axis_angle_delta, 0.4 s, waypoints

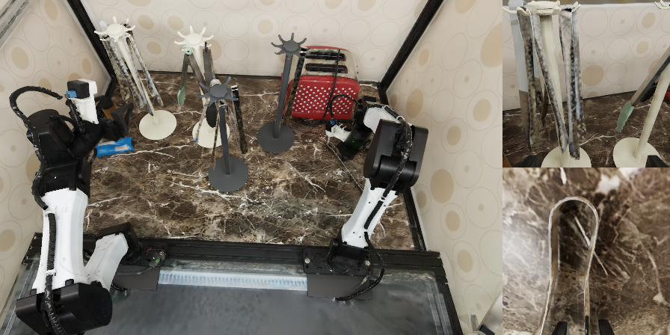R 365 -372 19, 2 1 -100, 67 -75 1, 20. L 301 310 322, 96 -25 -14, -25 -97 1, 73. Camera -158 -40 862, 48 0 -88, 4 -100 2

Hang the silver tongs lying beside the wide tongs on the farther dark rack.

right position: 0.2 0.0 -0.1; rotation: -0.06 -0.90 0.43 0.9; gripper: 1.9
left position: 0.0 0.0 0.0; rotation: 0.59 -0.26 -0.76 0.1; gripper: 7.2
